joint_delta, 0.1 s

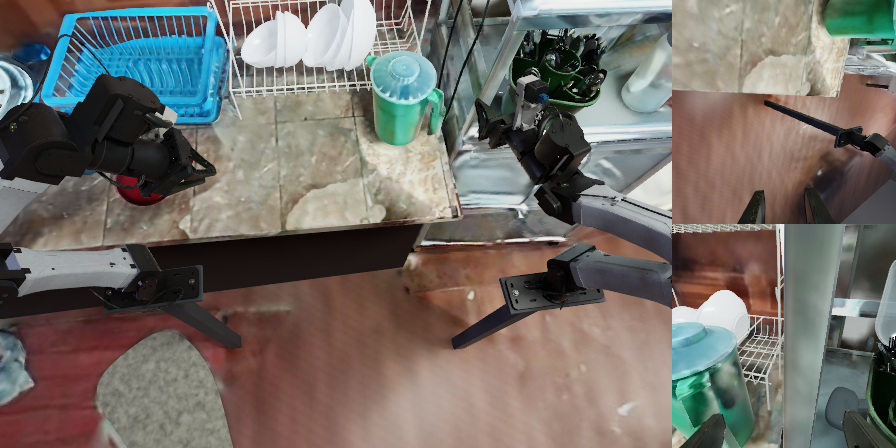R joints 21 61 22 37 9 0, 327 -284 234, 94 34 -3, 34 -94 1, 75. L joints -62 58 84 -80 6 -75, 113 250 311, 25 -54 -81, 24 -77 59, 26. Camera -242 29 930, 39 1 -92, 0 -100 -1

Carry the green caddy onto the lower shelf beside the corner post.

R495546544538510513501
